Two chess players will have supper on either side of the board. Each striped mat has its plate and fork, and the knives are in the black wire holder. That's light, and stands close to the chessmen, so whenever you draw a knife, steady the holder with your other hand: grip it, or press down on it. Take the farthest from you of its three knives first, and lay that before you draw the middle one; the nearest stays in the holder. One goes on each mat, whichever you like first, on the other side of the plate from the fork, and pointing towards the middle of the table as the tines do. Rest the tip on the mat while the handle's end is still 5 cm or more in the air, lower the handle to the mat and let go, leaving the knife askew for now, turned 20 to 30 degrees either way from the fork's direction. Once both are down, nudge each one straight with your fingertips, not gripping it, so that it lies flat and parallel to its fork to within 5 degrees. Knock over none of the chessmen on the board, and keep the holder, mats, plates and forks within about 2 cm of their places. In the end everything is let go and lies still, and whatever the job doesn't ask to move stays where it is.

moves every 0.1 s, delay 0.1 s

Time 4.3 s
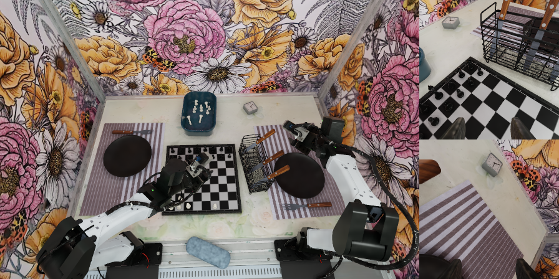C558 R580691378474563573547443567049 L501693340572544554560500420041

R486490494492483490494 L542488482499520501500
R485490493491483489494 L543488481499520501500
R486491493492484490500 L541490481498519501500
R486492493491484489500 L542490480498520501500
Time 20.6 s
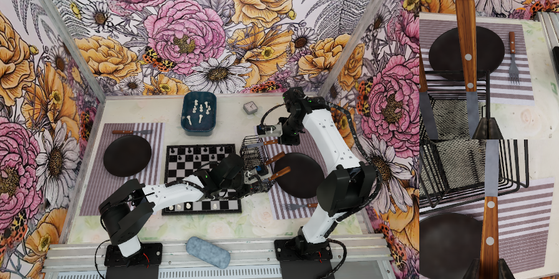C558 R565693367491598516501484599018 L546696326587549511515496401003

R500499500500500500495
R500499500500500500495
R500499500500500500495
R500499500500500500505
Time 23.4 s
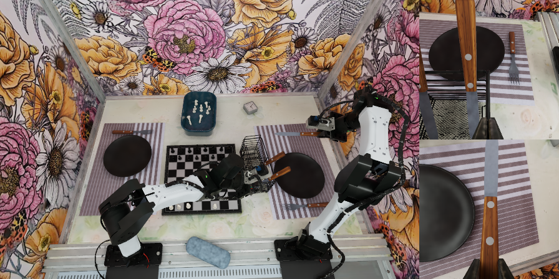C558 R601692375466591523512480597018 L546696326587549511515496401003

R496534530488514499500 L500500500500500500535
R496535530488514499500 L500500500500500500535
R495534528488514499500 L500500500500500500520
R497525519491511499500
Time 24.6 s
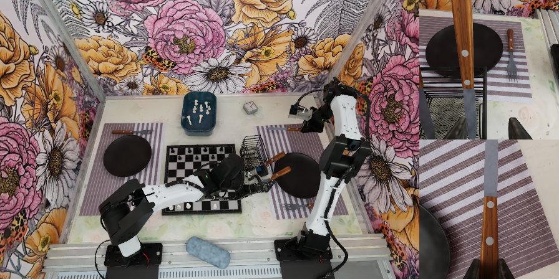C558 R598710391474596511533498594018 L546696325586551509514494401037

R499505498 L499476504502498498500
R500504498 L499475504502498498500
R500503499 L498474504503498498500
L499474505503498497500
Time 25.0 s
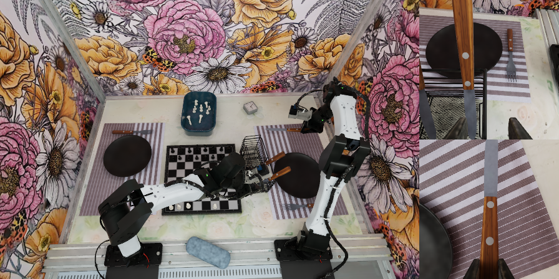C558 R598711391473596509533501594018 L546694325585552509514494401037

L498478505503498497500
L499481504503498498500
L499482505503498498500
L499482505503498497500
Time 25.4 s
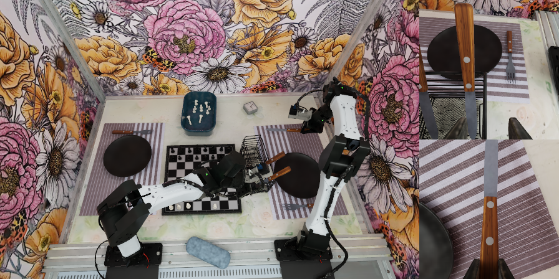C558 R598711391473596509533501594018 L546693325585552509514494401037

L499482505503498497500
L499484504503499497500
L500488504
L500495502
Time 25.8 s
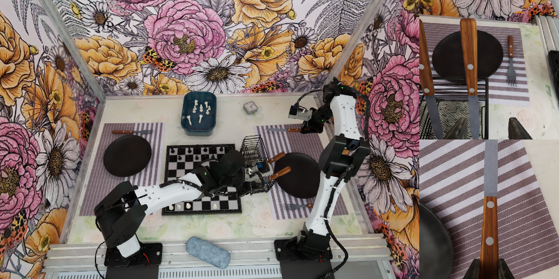C558 R598711391473596509533501594018 L546688325586549511515496401037

hold
L499502500
L499502500
L500502500
L500502499
L500502500
L500502500
L500502500
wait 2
R500505501 L504493511
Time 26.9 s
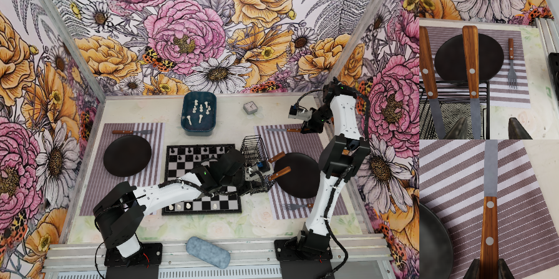C558 R598711391473596509533501594018 L546688325586549511515496401037

R500509501 L509485523499499500500
R500510501 L510484524
R500514500 L510494530
R500516500500499500500 L509508531496501503500
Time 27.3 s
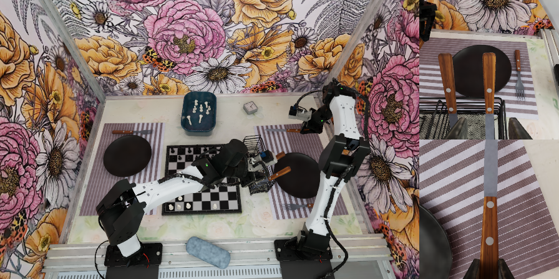C558 R598713391473596509533501594018 L549679334588546514517498401037

R500517500 L511512535496502503500
R501516500 L509511534496502503500
R503513501 L508508528497502502500
R504513500502499500500 L506507515497503501500
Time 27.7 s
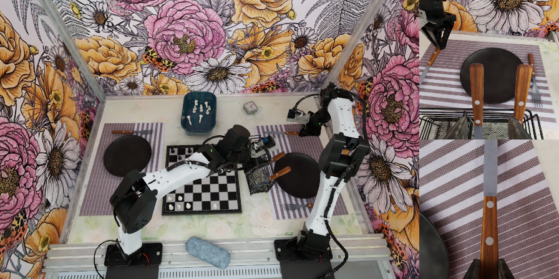C558 R598718391472596508533502594018 L551680345587547515518497402037

R505513499502499501500 L503509505497503501500
R506518497504498505500 L501512499497502502500
R508521497506499510500 L501511499497502502500
R509523497508499513500 L502511500497501501500
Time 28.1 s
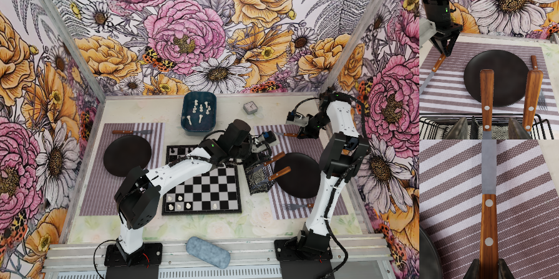C558 R598725390465593509534504594018 L552679347587547513517497401037

R508518499509498512500 L502510500498501501500
R505514502509498510500 L502509501
R501511503507497507500 L501505501
R498512503505497505500
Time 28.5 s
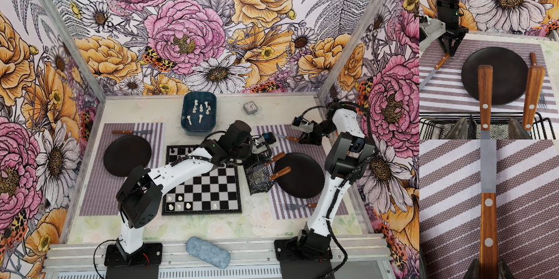C558 R601729389458590514534501594018 L552682346587548512516495401037

R497513501503498504500
R497514498502499503500
R498511497501499503500
R500511497500499501500
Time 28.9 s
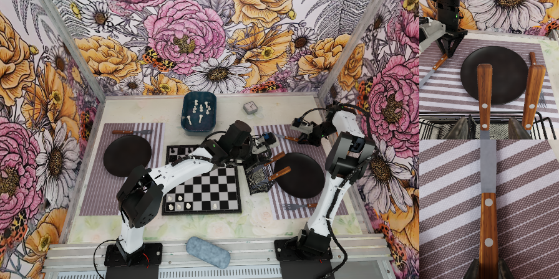C558 R600732390455588516533500594018 L552682346587548511516495401037

R501512497500499499500
R501514497
R501513496
R501511496
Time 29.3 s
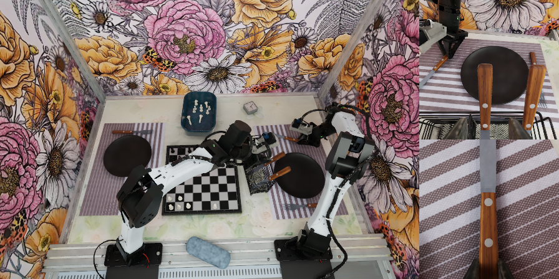C558 R600733391455588517533499594018 L552682346587548511516495401037

R501510495
R501509495
R500509495498499499520
R500509495498499499520
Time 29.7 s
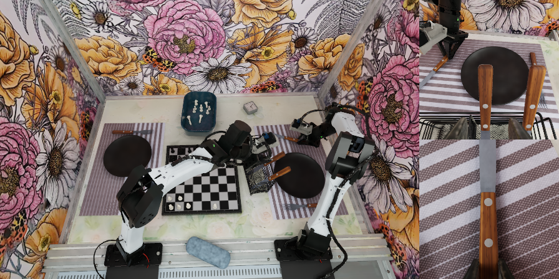C558 R600733391456588518533498594024 L552682347587548512516495401037

R500509493497499499513
R499509490496499500500
R499509490496499500500
R499509490495499499500
